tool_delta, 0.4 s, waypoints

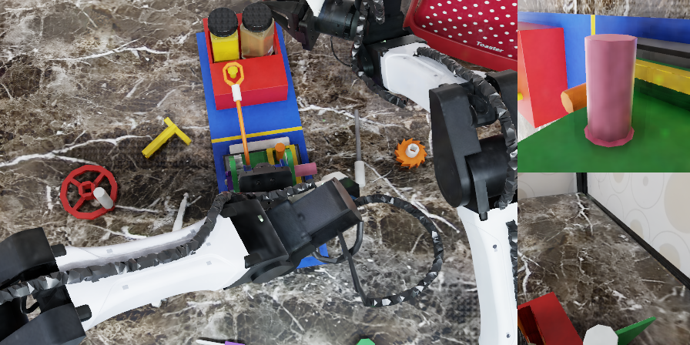R 11 763 577, -90 17 41, 41 -2 91, 26. L 3 773 287, -6 68 73, 12 73 -67, 25. Camera 853, -1 93 36, 100 1 0

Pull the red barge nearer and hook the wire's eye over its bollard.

R497501503498499502499 L500500500500500500497
